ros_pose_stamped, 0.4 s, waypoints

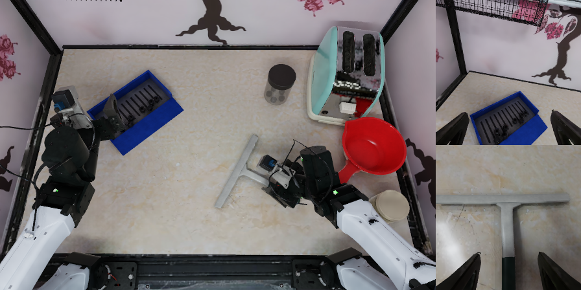R 239 -159 73, 38 51 -77, 85 -52 8, 63. L 369 279 267, 98 9 -18, 11 -98 14, 93. Camera -1 -4 875, 40 -1 -92, -1 -100 0
right_pose: {position: {x: 0.2388, y: -0.1590, z: 0.0727}, orientation: {x: -0.814, y: -0.473, z: -0.309, w: 0.133}}
right_gripper: {position: 0.0631}
left_pose: {position: {x: 0.3692, y: 0.2790, z: 0.2669}, orientation: {x: 0.762, y: 0.089, z: 0.641, w: 0.017}}
left_gripper: {position: 0.0932}

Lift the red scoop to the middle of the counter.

right_pose: {position: {x: 0.2555, y: -0.2313, z: 0.1010}, orientation: {x: -0.939, y: -0.202, z: -0.268, w: 0.074}}
right_gripper: {position: 0.0652}
